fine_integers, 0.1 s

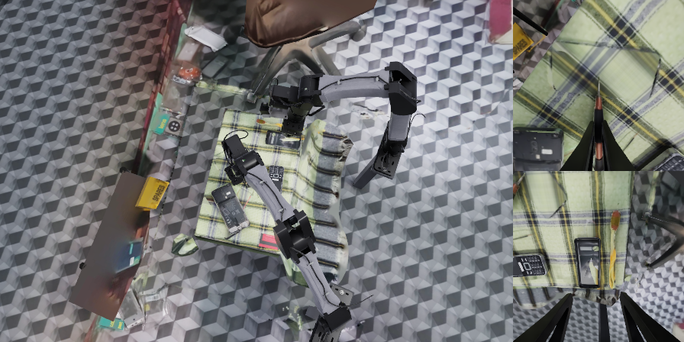R 357 -209 96, 13 4 -99, 19 -98 -2, 68. L 457 -15 16, 20 -14 -97, -57 -82 0, 11. Camera 249 327 1296, 12 -27 -95, -92 -40 0
35709,-20934,9610,-30886,-2956,-2106,6770,45661,-1497,1602,29095,-9131,3536,1117

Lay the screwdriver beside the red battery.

35703,-20935,9586,-30889,-2956,-2096,6800,46571,-2081,8243,28709,-8876,4875,0
